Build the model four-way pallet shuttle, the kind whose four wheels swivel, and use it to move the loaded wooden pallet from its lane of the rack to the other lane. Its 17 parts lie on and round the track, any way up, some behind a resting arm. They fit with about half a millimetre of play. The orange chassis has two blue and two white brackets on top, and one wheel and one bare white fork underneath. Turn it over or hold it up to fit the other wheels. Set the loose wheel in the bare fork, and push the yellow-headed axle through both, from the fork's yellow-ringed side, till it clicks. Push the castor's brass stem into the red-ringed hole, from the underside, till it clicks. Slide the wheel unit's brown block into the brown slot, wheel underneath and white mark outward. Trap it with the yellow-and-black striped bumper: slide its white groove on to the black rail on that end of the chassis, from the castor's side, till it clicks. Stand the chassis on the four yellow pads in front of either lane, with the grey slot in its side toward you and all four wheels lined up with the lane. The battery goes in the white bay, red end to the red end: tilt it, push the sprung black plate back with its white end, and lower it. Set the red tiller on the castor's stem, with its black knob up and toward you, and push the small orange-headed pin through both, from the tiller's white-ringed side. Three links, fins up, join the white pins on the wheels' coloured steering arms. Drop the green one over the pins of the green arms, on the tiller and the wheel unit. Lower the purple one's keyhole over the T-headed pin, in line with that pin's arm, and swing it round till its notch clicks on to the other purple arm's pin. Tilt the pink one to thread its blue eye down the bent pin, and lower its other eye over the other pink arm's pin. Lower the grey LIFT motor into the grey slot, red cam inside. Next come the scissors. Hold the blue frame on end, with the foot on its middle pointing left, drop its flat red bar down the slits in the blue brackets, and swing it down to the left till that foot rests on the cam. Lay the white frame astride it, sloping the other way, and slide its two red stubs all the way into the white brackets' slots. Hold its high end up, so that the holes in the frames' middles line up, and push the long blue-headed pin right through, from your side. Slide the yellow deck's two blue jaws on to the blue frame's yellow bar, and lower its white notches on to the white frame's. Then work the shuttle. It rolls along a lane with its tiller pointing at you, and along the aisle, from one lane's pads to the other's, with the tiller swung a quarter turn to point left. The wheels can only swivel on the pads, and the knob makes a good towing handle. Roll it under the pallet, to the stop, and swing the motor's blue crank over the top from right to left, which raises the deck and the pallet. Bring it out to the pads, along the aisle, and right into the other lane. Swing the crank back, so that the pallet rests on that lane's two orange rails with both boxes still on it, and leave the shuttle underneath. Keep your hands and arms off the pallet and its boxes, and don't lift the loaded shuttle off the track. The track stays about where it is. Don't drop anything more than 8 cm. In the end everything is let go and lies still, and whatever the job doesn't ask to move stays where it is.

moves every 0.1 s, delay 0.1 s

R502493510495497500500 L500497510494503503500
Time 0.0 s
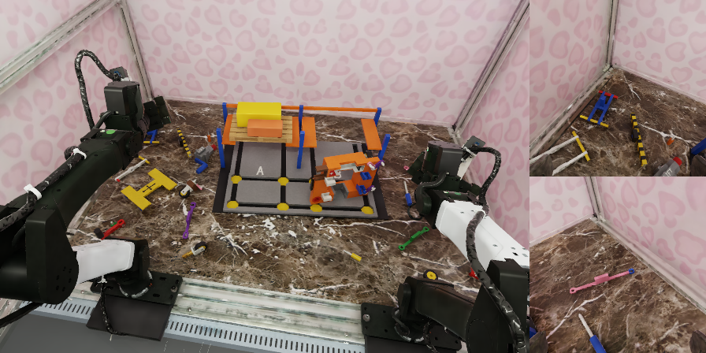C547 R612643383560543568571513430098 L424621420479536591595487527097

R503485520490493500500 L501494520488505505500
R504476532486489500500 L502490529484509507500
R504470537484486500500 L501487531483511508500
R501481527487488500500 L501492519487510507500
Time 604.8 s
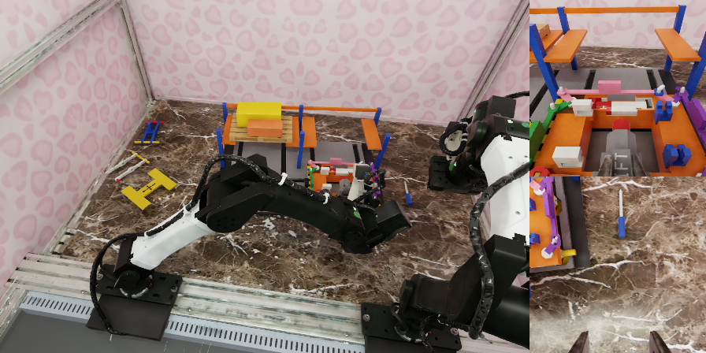C547 R598636367507591540599499484042 L556658390506525597600501494014

L500502500
L500502500
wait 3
L500503500
L500503500
L500504500
L500504500
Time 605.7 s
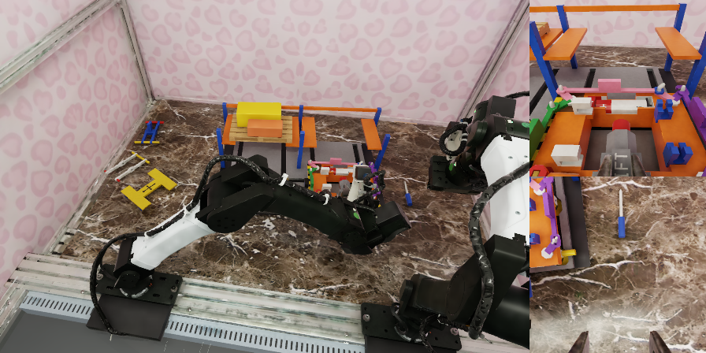C547 R598636367507591540599499484042 L556659390506525597600501494014

L500502500
hold
hold
hold
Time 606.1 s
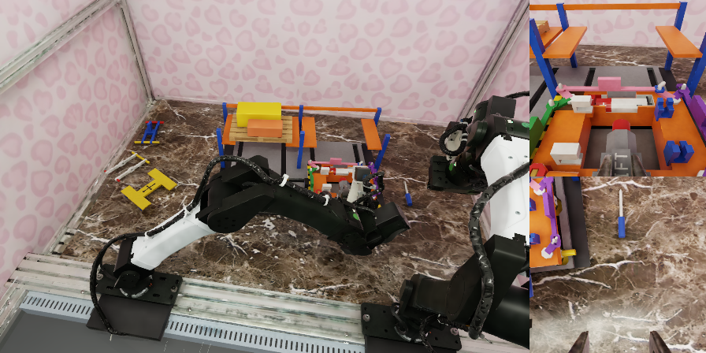C547 R598636367507591540599499484042 L556660390506525597600501494014

L500503500
L500506501
L501508501
L501509500
L501509500
L501508500
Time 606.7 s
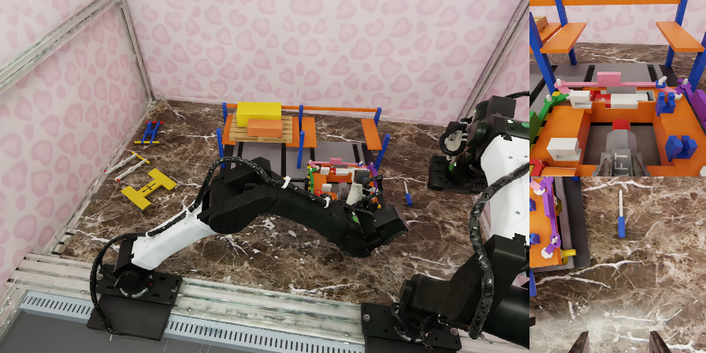C547 R598636367507591540599499484042 L556662390506525597600501494014

L501508500
L501508500
L500508501
L501508500
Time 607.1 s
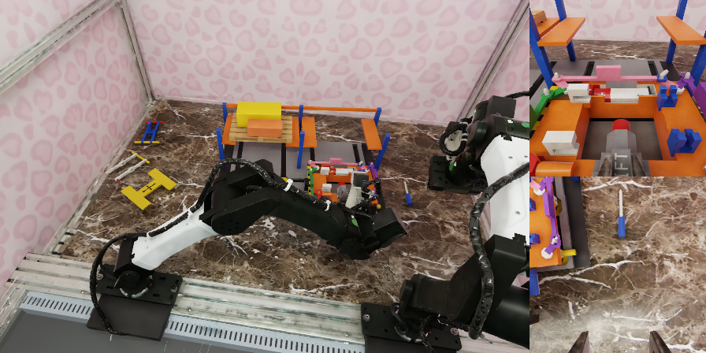C547 R598636367507591540599499484042 L556665390506525597600501494014

L501507500
L501506500
L501503500
hold
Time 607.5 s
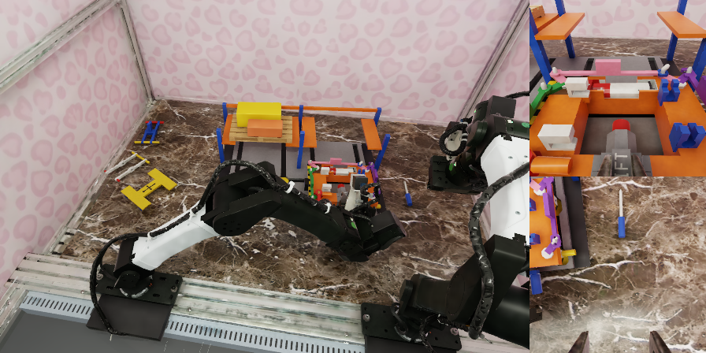C547 R598636367507591540599499484042 L556667390506525597600501494014

hold
L500501500
hold
hold
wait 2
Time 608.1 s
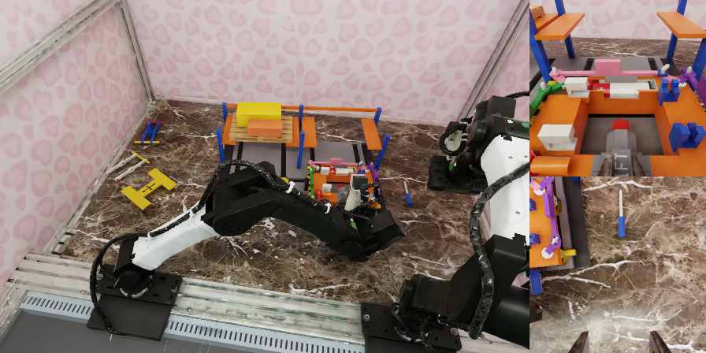C547 R598636367507591540599499484042 L556667390506525597600501493014

L500500500499500499514
L500500500499500499513
L500500500499500500511
hold
hold
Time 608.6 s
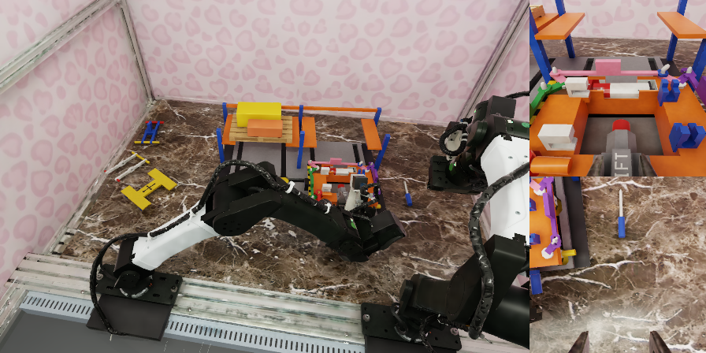C547 R598636367507591540599499484042 L556667390506525597600501494025

hold
L502495495
L503490490
L502487484
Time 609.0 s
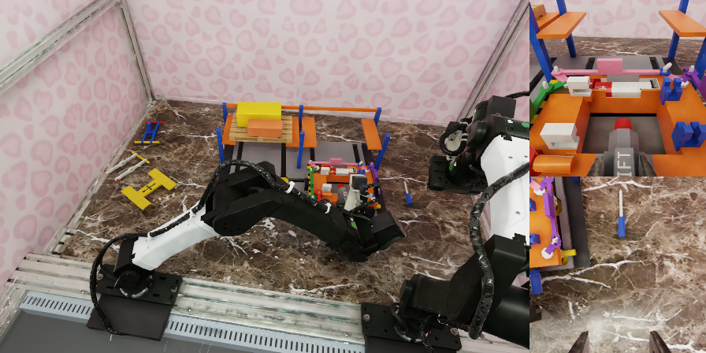C547 R598636367507591540599499484042 L556667389505525597600502494025

L502486482
L501487479
L501487482
L500487487
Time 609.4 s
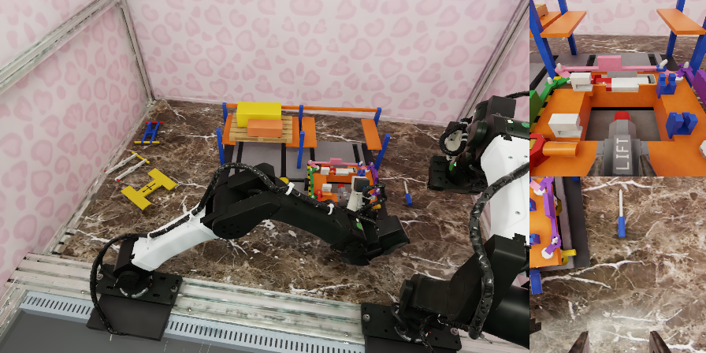C547 R598636367507591540599499484042 L556666385506527596600502493025

L499486490
L499486490
L499485489503500499500
L500485487503500499500
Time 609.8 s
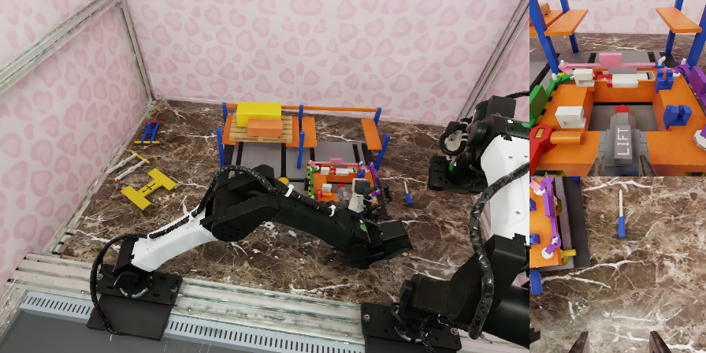C547 R598636367507591540599499484042 L556665383506528596600502494025

L500486490503500499500
L499485493503499499500
L500485496504499498500
L501485498504499498500
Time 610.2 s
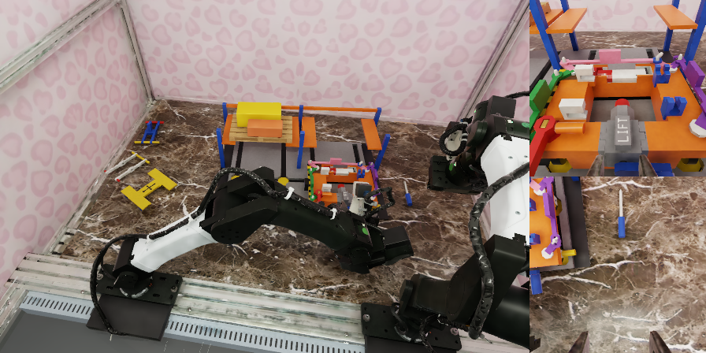C547 R598636367507591540599499484042 L556665380506529596600503493025

L501486497504499498500
L501487497504499498500
L501487497503500498500
L501490498
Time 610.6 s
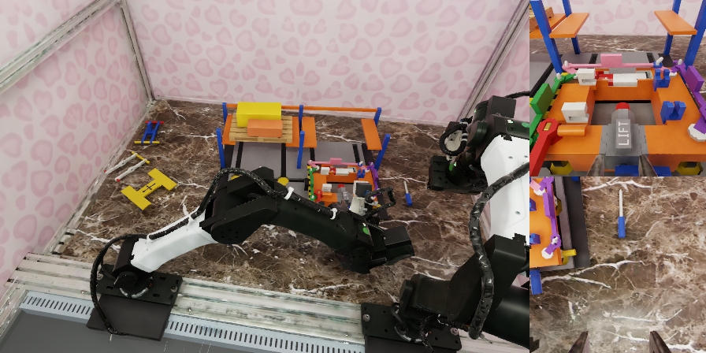C547 R598636367507591540599499484042 L556663380506527596600502494025

L501493499
L500494501
L499495501
L499496501
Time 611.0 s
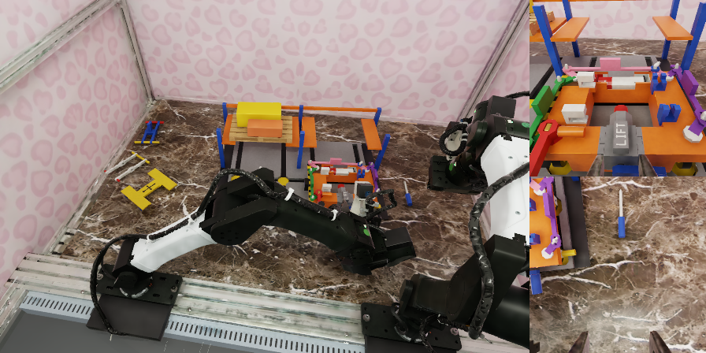C547 R598636367507591540599499484042 L556662380506525597600501494025

L499497501
hold
hold
L499502500
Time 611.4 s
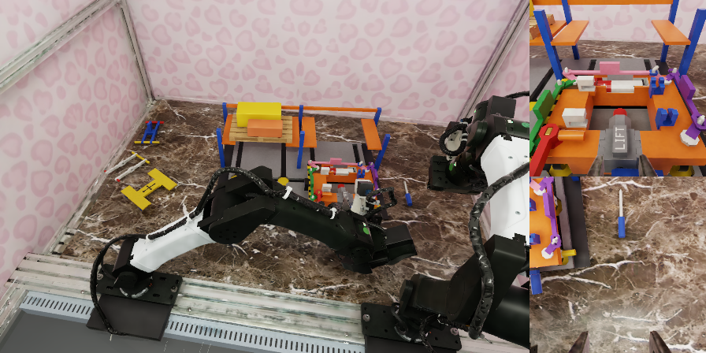C547 R598636367507591540599499484042 L556661380506525597600500493025

hold
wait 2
L493495510498499501508
L487488520497497503508
L482482526495497504505
